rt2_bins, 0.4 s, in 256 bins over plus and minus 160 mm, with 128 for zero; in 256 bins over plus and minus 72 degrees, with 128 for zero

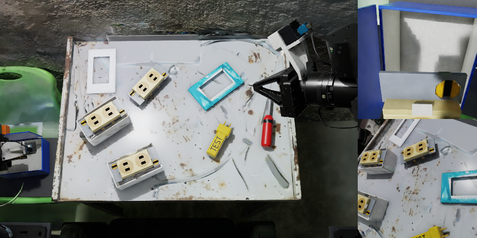R 280 -132 844, 27 76 -58, 63 -60 -49, 0. L 250 542 407, 21 4 -98, -96 -17 -21, 39. Camera -1 -8 1504, 31 4 -95, 1 -100 -3

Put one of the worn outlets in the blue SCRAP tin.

0 128 128 128 128 128 128 255 141 130 128 128 128 128 177
